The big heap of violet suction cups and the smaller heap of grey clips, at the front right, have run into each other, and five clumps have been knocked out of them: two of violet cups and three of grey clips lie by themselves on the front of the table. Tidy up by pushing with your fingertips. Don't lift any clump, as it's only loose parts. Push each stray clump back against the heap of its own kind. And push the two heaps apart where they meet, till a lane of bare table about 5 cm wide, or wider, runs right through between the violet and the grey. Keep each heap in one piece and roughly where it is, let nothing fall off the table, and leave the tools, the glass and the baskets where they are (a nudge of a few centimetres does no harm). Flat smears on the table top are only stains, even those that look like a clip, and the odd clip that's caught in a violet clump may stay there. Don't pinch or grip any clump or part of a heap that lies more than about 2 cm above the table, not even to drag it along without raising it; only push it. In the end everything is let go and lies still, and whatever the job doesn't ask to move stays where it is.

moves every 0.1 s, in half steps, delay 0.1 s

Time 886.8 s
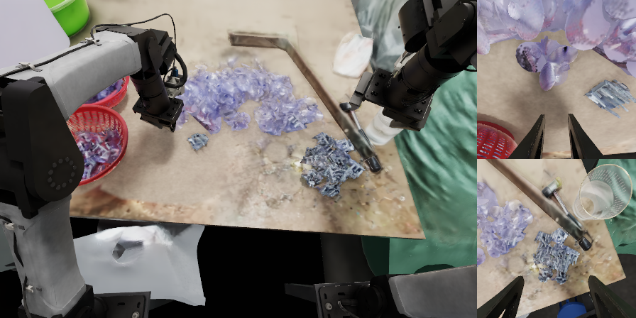C562 R582590322511594533594501465087 L458630337499600501591501459032

R542398415522420490500 L523468515505584497500
R527418428520428494505 L522476511502584498496
R513428446519434496500 L527484510502586498500
R494446470516452499500 L529494508502584500500
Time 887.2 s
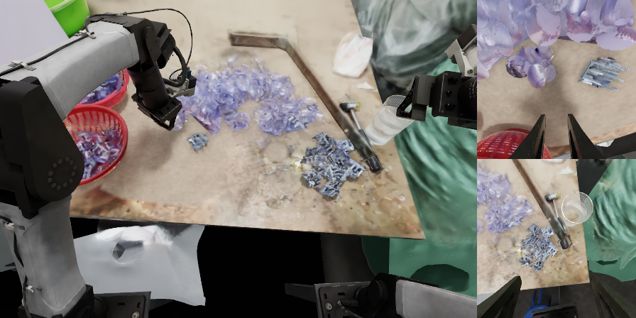C562 R591580312502592540600500493091 L459626336500600500568500427029

R483458482516466499500 L527498506500584502500
R478468487512480500500 L525500507499584504500
R482470486510488500500 L523504509499586504500
R486472487510494502500 L521508508501586506500
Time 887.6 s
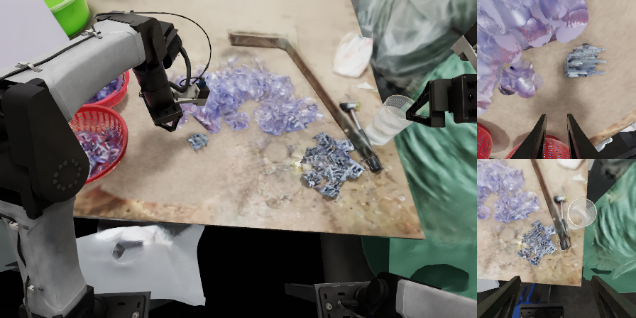C562 R590579312499591542600500503091 L462626335499600498539499408029

R486470487510496502500 L521510506503586507500
R490474490510498502500 L519516506502586509495
R493482493506498501500 L518524502500588508495
R497494495 L515548499500578508500
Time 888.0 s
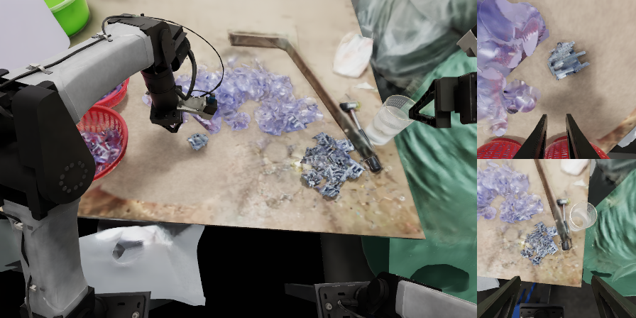C562 R589575310497589546600501505091 L464628334495600499499499400025

L513568499501568506500
L509566496499546506500
L507554497499528504500
L506534501500516502500
